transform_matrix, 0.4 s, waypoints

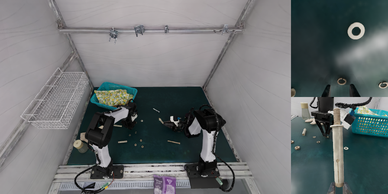R 305 -90 58, 16 98 -10, 99 -15 7, 10. L 293 181 20, 0 0 -100, -50 -87 0, 24. Camera -126 68 882, 65 -2 -76, -2 -100 1
right matrix: -0.052 0.986 0.158 0.305 0.106 -0.152 0.983 -0.090 0.993 0.068 -0.097 0.058; gripper: 0.010
left matrix: 0.867 -0.499 0.004 0.293 -0.499 -0.867 0.000 0.181 0.004 -0.002 -1.000 0.020; gripper: 0.024

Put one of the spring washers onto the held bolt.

right matrix: -0.053 0.987 0.152 0.305 0.103 -0.146 0.984 -0.091 0.993 0.068 -0.094 0.058; gripper: 0.000
left matrix: 0.870 -0.493 -0.005 0.294 -0.493 -0.870 -0.008 0.180 0.000 0.010 -1.000 0.011
